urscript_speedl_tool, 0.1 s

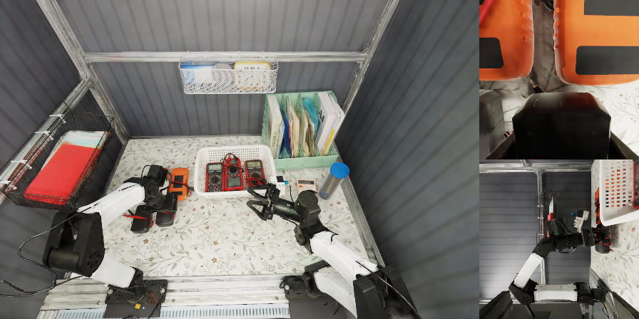R 38 647 359, -93 0 37, -1 100 -2, 86. L -309 822 407, 0 98 19, 100 -1 8, 66. Camera 873, 0 78 63, 100 0 0

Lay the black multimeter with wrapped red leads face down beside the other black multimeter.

speedl(in_tool([0.000, 0.000, 0.000, 0.00, 0.00, 0.00]), a=5) # right
rq_move(1) # right
speedl(in_tool([-0.001, -0.002, 0.026, 0.00, 0.00, 0.00]), a=5) # left
rq_move(179) # left
